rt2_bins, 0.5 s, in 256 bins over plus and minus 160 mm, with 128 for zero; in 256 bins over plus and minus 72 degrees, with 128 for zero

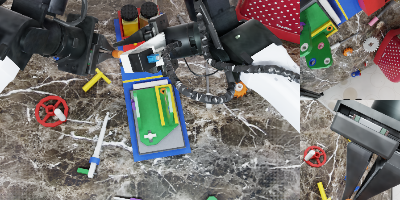R 312 49 285, 2 92 -40, 75 25 61, 35. L 328 83 262, 25 -55 -80, 88 -22 43, 7. Camera 1 -2 853, 36 1 -93, 0 -100 -1

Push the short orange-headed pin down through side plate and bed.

0 128 128 127 128 128 128 255 128 128 128 128 128 128 255
